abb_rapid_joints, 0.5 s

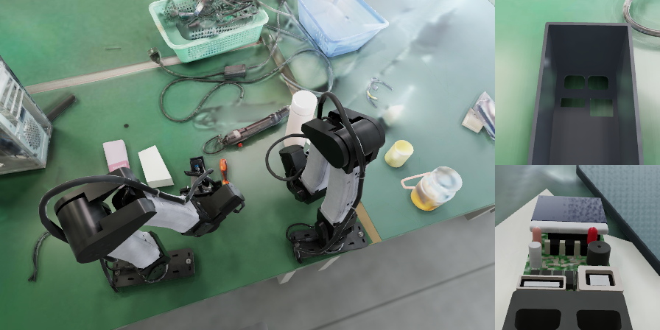R joints 19 104 6 49 56 42, 259 -288 15, 63 -66 -41, -72 -69 1, 34. L joints -64 82 15 2 -49 -57, 210 93 28, 81 8 -58, 9 -100 -1, 68. Camera -197 41 865, 47 -10 -88, -16 -99 2
T_ROB_R: MoveAbsJ [19.1,103.5,6.2,49.4,56.4,41.7], vmax, fine, tool0;
T_ROB_R: g_MoveTo 34.3;
T_ROB_L: MoveAbsJ [-64.0,82.3,15.4,2.3,-49.2,-56.6], vmax, fine, tool0;
T_ROB_L: g_MoveTo 67.7;

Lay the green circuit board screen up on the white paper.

T_ROB_R: MoveAbsJ [19.1,103.6,6.0,50.0,57.5,41.9], vmax, fine, tool0;
T_ROB_R: g_MoveTo 56.3;
T_ROB_L: MoveAbsJ [-64.1,82.3,15.4,2.3,-49.5,-56.6], vmax, fine, tool0;
T_ROB_L: g_MoveTo 68.4;
